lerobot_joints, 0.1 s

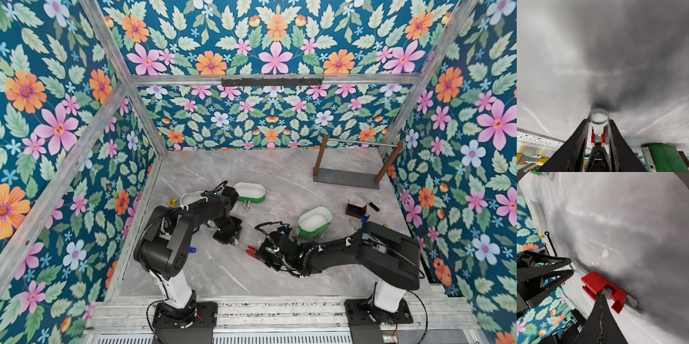R joints 64 103 43 16 2 91, 191 73 27, 33 62 -71, -33 -63 -70, 0. L joints -21 100 57 -48 15 -82, 244 163 25, -13 -22 -97, 87 -50 0, 26. Camera -114 71 888, 63 0 -78, -2 -100 -1
{"right_j1.pos": 63.8, "right_j2.pos": 103.1, "right_j3.pos": 42.7, "right_j4.pos": 16.2, "right_j5.pos": 1.9, "right_j6.pos": 90.7, "right_grip.pos": 0, "left_j1.pos": -21.1, "left_j2.pos": 100.5, "left_j3.pos": 56.9, "left_j4.pos": -48.2, "left_j5.pos": 14.8, "left_j6.pos": -81.7, "left_grip.pos": 28}

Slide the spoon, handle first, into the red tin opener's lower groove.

{"right_j1.pos": 63.8, "right_j2.pos": 103.1, "right_j3.pos": 42.7, "right_j4.pos": 16.2, "right_j5.pos": 1.9, "right_j6.pos": 90.7, "right_grip.pos": 0, "left_j1.pos": -22.6, "left_j2.pos": 100.2, "left_j3.pos": 56.4, "left_j4.pos": -47.6, "left_j5.pos": 15.8, "left_j6.pos": -83.6, "left_grip.pos": 0}
